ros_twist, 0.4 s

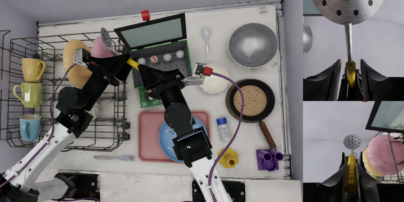R 423 -84 338, 92 39 -10, -6 -12 -99, 16. L 457 -28 328, 80 -60 2, 7 13 99, 33. Camera 288 -206 876, 8 19 -98, 0 -98 -19

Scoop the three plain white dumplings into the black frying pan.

right_twist: {linear: {x: 0.000, y: 0.000, z: -0.001}, angular: {x: 0.00, y: 0.00, z: 0.00}}
right_gripper: {position: 0.000}
left_twist: {linear: {x: -0.043, y: 0.031, z: -0.004}, angular: {x: 0.00, y: 0.00, z: 0.00}}
left_gripper: {position: 0.033}
